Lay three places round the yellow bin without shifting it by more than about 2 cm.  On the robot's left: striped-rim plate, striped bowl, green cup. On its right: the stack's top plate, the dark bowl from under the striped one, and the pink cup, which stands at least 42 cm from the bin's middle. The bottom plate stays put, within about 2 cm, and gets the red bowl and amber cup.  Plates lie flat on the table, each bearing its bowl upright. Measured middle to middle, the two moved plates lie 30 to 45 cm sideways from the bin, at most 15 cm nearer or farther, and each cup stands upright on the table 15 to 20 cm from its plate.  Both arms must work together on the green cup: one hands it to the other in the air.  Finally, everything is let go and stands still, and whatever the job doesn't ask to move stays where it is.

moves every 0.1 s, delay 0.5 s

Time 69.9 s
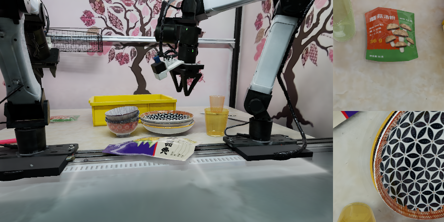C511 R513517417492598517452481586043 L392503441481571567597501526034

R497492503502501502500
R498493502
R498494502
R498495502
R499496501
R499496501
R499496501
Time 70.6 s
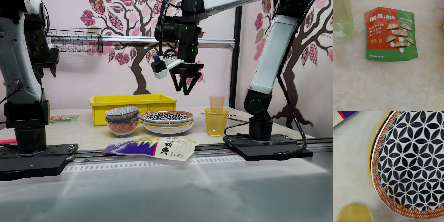C511 R513516417492598518452480586043 L392503441481571567597501526034

R499496501
R499496501
R499497501
R500498501
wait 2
R500503501498500500515
R500506501496500499515
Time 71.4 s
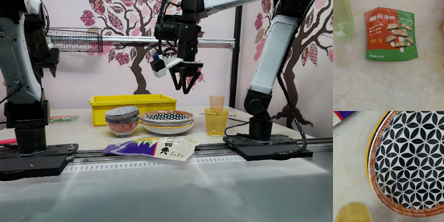C511 R512515418491598519453479586043 L392503441481571567597501526034

R500516501491500496508
R500526502487499493500
R500537501481499490500
R500542500478498490500
R499542498478497491500
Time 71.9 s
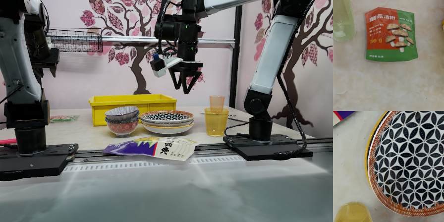C511 R512515418491598519453479586054 L392503441481571567597501526034

R499540496479497493500
R499527494484496497500
R500523494487497498500
R501521494490497499500
R502519494491498498500
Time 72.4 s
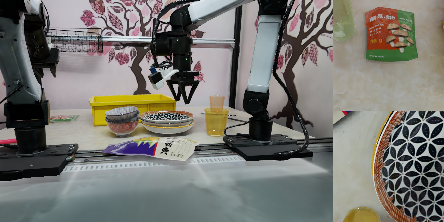C511 R513526420504600503455499589058 L392503441481571567597501526034

R504521494493498499500
R505520493494499499500
R506518493495499499500
R506517493495499499500
R506517494495499499500
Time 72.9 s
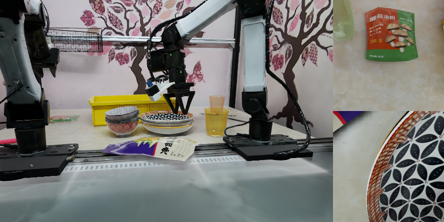C511 R511535421509599489454514588058 L392503441481571567597501526034

R506517493495499498500
R506515493495499498500
R507515493495499498500
R507515493495499499500
R508514493495499498500
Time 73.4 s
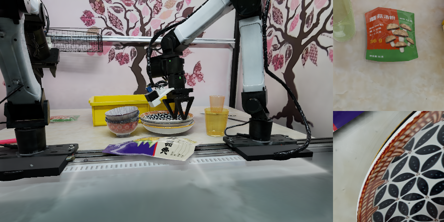C511 R511540421509599488453515587058 L392503441481571567597501526034

R507511493495499498500
R507509493495499498500
R508508493495499498500
R508508492495499498500
R508508492495499498500
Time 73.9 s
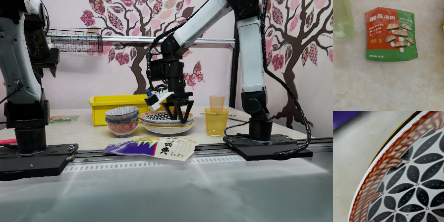C511 R511543421509599488453515587058 L392503441481571567597501526034

R509508492495499498500
R509508492495499498500
R509507492494500498500
R509507492495499498500
R508507492495499498500
R509507492495499498500
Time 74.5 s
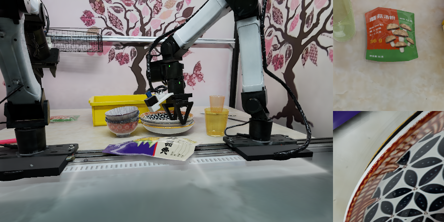C511 R510543422508599488453514587058 L392503441481571567597501526034

R509507492495499498500
R509507492495499498500
R509507492495499498500
R508506492495499498500
R507505494495500498500
R504503496497500499500
R504502497497500499500
R503502497
R503502496
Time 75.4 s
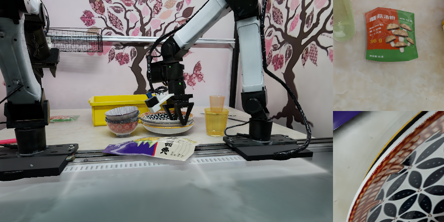C511 R511544421509599487453516587058 L392503441481571567597501526034

R504502497
R503502497
R504502497
R504502497
R504502497498500498460
R504502497498500498460
R503502497498500498461
R503503498499501498474
R503503498498501498474
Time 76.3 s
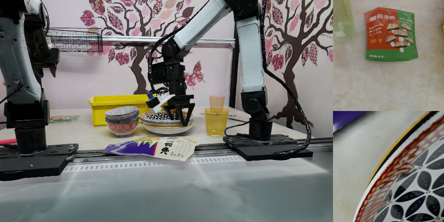C511 R512545420509599485453517586058 L392503441481571567597501526034

R504503499498502498474
R504503499498502498490
R504503498498502498490
R504503499498502498490
R504503499498502498490
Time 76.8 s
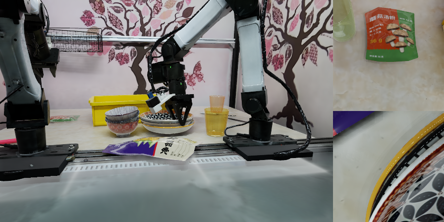C511 R511544420509599485451517585027 L392503441481571567597501526034

R504503498498502498490
R504503498498502498490
R504504499498502498490
R504503499498502498490
R504501498499502499490
R504499498
R505494497503503501490
R507490496505503502490
R510486494509503504477
R511485494513504505480
R512486494516504506483
R514487494518505506486
R514488494519505507489 L504500499500502500500
R513488496521505509491 L508501498499504501500
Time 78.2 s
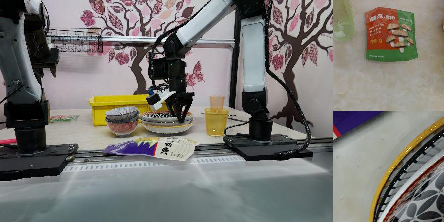C511 R511541419504599490449511585019 L392503441481571567597501526034

R510487500522505511493 L518502496498509504500
R510488500522505511494 L526503493496513506500
R510483501521505510500 L535507489494517508500
R508476503522506511500 L538512485491519509500
R502459510523507514500 L539516482489520510500
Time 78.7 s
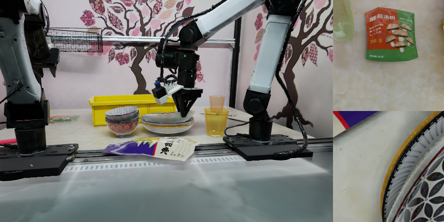C511 R513536417491599513449484585008 L392503441481571568597501526034

R499447515524508517497 L537518481488520511500
R495451519521509516497 L524517484490514509500
R495445526519510516497 L523516484490513509500
R495440532518510517497 L524516484491513510500
R494442531516508517497 L522514485492512509500
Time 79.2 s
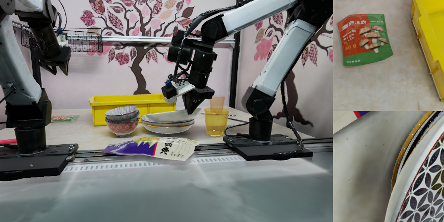C511 R518532412481593532449463578004 L405501441491571570600508504034

R500446539516508516497 L520513486492512509500
R505451544515507513497 L518512486492511510500
R508454547515506511497 L520512487492512510500
R508454546514503511497 L522511488492512510500
R505455545513500511497 L519508489493511510500
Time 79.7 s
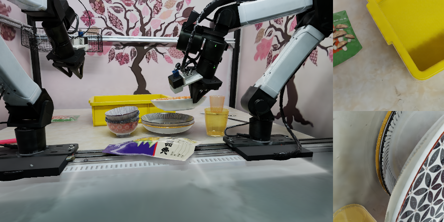C511 R522522414477587543455451575004 L420504437500575566596518479034

R504455547514499511497 L520505490494512510500
R494456539515497512497 L512501493496508507500
R491457541516495512497 L512502493496508508500
R492457547518495513497 L515503493496509508500
R498455556519497513497 L522504491495513509500
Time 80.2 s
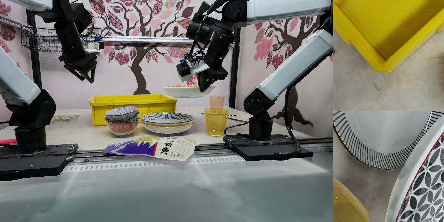C511 R531515426480584550464446576004 L432507434506580560588524460034

R501458561521498512497 L522504491495513510500
R500461562521496510497 L521503491495513510500
R499463564523495509497 L520503492495513510500
R493462555523494509497 L511502494496508508500
R495464556524494508497 L512503494496509509500
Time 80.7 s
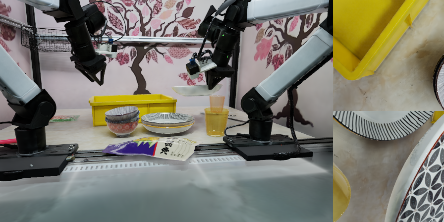C511 R540515436483586547466450579004 L441508431509583555579528445034

R499468558524495507497 L515503492496511510500
R505473563523497507497 L521504491495513510500
R507483562523499505497 L523505491495515511500
R504491559523498505497 L524505490495516512500
R500492552522497505497 L520504491495514511500
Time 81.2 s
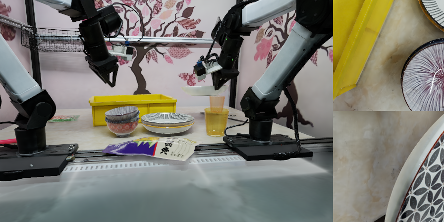C511 R547516448484586548469449581004 L452510429512586549565530430034

R497496547522498505497 L520504491495514511500
R494497545524499505497 L520505491495515511500
R493497543524499505497 L519505490495515511500
R493500541523500505497 L524506488494517512500
R493501541523500505497 L527507487493519513500
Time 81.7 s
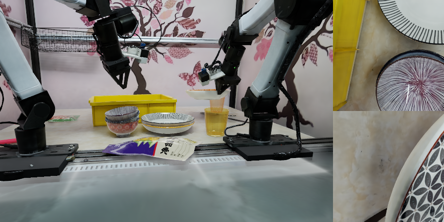C511 R553523459483586549471448581004 L464511426514590542547531418034

R493489542524500505497 L520506489494515511500
R494485539522500504497 L520508488493516511500
R494481539521501504497 L518507487493516512500
R495481536520501504497 L518506487494515511500
R496484530516501503497 L516507487494514511500
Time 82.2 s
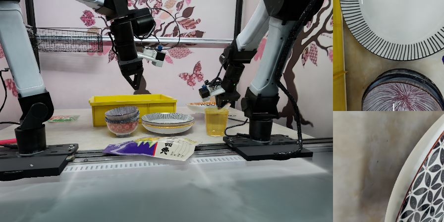C511 R554539461483586548471449581004 L476512423513592536527532409034

R497485525513501503497 L509507488494512511500
R497487521511501502497 L508506490494511510500
R498489518510501502497 L506506490494510509500
R498490517509501502497 L501506490495508509500
R498491515508501502497 L500506490495507508500
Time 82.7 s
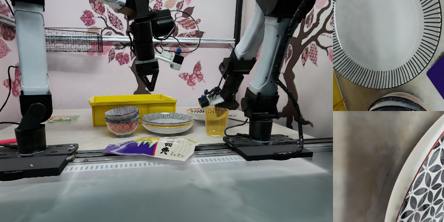C511 R554546463483585551471447580004 L489513421512595530505529405034

R499492513507501502497 L499506491495506508500
R499494511506501501497 L500506492495505508500
R500496510505501501497 L500506492495505508500
R500497509504501501497 L500506492496506508500
R500497508504501501497 L496506492496504507500
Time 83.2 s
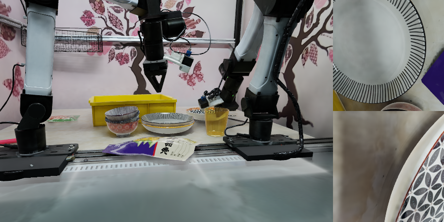C511 R554547464483584552471445579004 L495514419510596526492527404034

R500497507504501501497 L494506493496503507500
R500496507504501501497 L492506493496502506500
R500496507504501501497 L492505494497501506500
R500496507504501501497 L492505494497501506500
R500496507504501501497 L492505494497501506500
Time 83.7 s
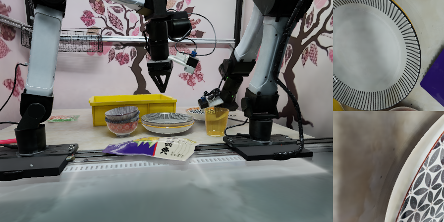C511 R554547464483583553471445578004 L499514418509597524485525404034

R500496507504501501497 L492505495497501506500
R500496507504501501497 L492505495497500506500
R500496507504501501497 L492505495497500506500
R500496506504501501497 L492505495497500506500
R500496506503501501497 L492506495497501506500
R500495506503501501497 L492505495497501505500
R500495506503501501497 L493505496498501505500
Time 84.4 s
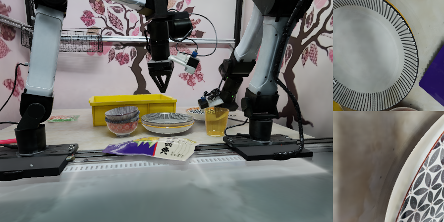C511 R554547464483583553471444578004 L499514417509597523483524404034

R500495506503501501497 L494504496498500504500
R500495506503501501497 L494504496498500504500
R500495506503501501497 L494504496498500504500
R500495506503501501497 L494504496498500504500
R500495506503501501497 L494504496498500504500
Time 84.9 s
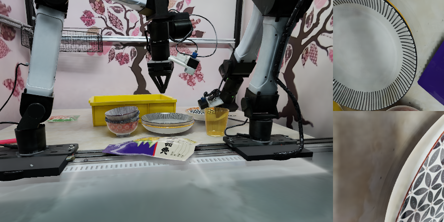C511 R554547464483583554471444578004 L498514417507597522483523404034

R500495506 L495503497498500503500
R500495505 L496502498
R499495505 L496502498
R499495505 L497502498
R499495505 L497502498
R499495505 L497502498
R499495505 L497502498
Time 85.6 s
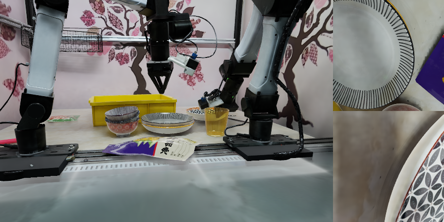C511 R554547465482583554472444578004 L498515417506597522482522404034

R499495505 L497502498
R499496505 L497502499
R499496505 L498501499
R499496505
R499496504
R499496505
R499495507
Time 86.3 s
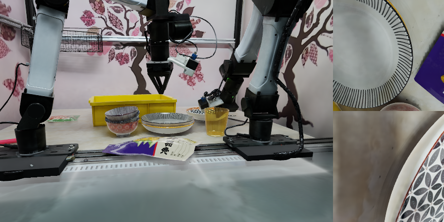C511 R554547465483582554473443578004 L497515416505598521482521404034

R499495510
R500497510
R500499510
R500499508501500499531
R500498506501499499531
R500499502499499499521
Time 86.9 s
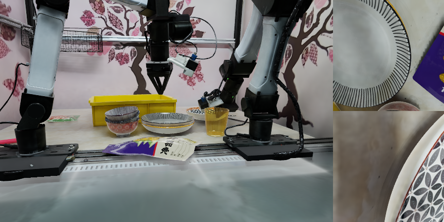C511 R554547465482582554473443578004 L497515416504598520482521404034

R501504496496499498500
R501506493494499498500
R501507492494499498500
R501507492494499498500
R501507492494499498500
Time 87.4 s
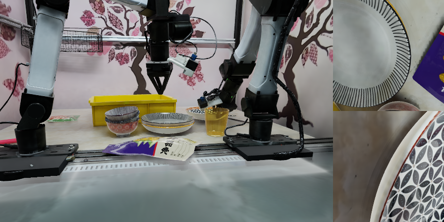C511 R554546469482579559474438574033 L497515416504598520482521404034

R502504491494499498500 L500504501498500500524
R502500490494499498500 L500508500496500501524
R503491487494500498500 L501518500491500502513
R504482485494500498500 L501526501487499502500
R505473483493503500500 L500535502482498503500
R505468484491505501500 L501540501478498503500
